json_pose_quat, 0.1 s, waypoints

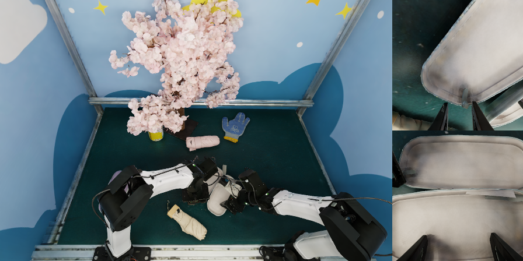R 224 -93 19, 32 52 -79, 85 -53 -1, 79. L 201 31 27, -4 -15 -99, 9 -99 14, 28. Camera -122 67 891, 63 -3 -78, -1 -100 3
{"right": {"position": [0.224, -0.093, 0.019], "rotation": [0.160, -0.830, -0.456, -0.280], "gripper": 0.079}, "left": {"position": [0.201, 0.031, 0.027], "rotation": [0.073, 0.996, 0.045, -0.023], "gripper": 0.028}}

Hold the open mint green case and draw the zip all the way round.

{"right": {"position": [0.207, -0.109, 0.000], "rotation": [0.146, -0.845, -0.453, -0.245], "gripper": 0.080}, "left": {"position": [0.212, 0.034, 0.031], "rotation": [0.064, 0.998, 0.001, 0.017]}}
